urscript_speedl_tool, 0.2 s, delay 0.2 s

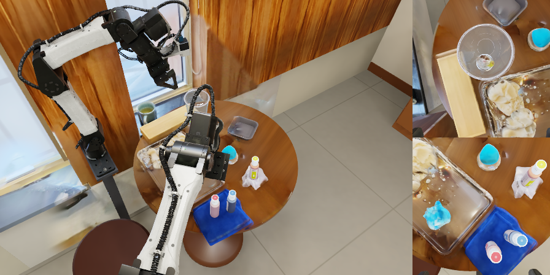R -1 679 484, 13 83 54, 97 0 -24, 74. L -119 644 806, 45 88 17, 33 1 -94, 93. Camera 944, 0 76 65, 100 0 0

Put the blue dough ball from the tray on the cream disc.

halt
